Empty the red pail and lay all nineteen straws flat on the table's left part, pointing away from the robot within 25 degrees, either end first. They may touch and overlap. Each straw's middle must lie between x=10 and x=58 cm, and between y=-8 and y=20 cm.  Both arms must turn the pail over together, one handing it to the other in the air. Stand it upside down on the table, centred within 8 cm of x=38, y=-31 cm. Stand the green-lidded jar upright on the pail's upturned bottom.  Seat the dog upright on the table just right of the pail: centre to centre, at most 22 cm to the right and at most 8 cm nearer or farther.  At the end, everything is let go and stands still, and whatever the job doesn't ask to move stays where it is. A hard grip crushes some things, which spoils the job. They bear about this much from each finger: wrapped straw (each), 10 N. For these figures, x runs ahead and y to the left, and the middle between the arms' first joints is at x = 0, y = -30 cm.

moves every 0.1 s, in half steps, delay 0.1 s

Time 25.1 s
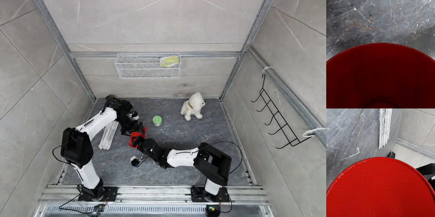C549 R458690347434540563450413503094 L456690358543590489589456489093

R499494504
R499494502
R499494502
R499494502
R499494502
R499494502
R499494502
R499494502
R499494502
R498494501
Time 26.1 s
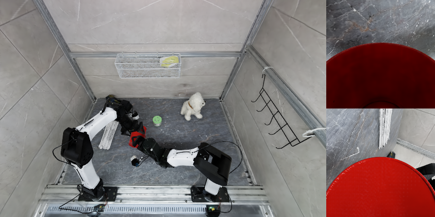C549 R458690347433540563450413503094 L456690358543589489589456489093

R498494501
R498494501
R498494501501500504471
R498494501501500504471
R498494501501500504472
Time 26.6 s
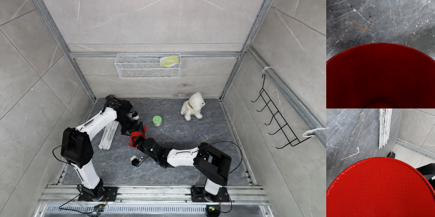C549 R458690347433540563450413503093 L456690358543589489589456489093

R498494501501500504473
R498494501501500504473
R498494501
R498494501
R498494501 L501500498500500500514
